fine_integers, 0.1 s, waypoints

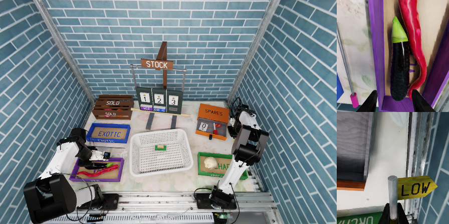R 349 -491 78, -1 -18 -98, -2 -98 18, 10. L 189 366 89, 7 2 -100, -100 -4 -7, 50. Camera -126 -51 893, 64 -1 -76, -1 -100 1
34896,-49057,7839,29636,-232,-58,998,18940,36581,8909,-22294,21304,-569,4981

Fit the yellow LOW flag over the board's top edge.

35918,-45063,12839,28231,975,1155,422,21434,35567,11909,-22267,19096,-2034,4980
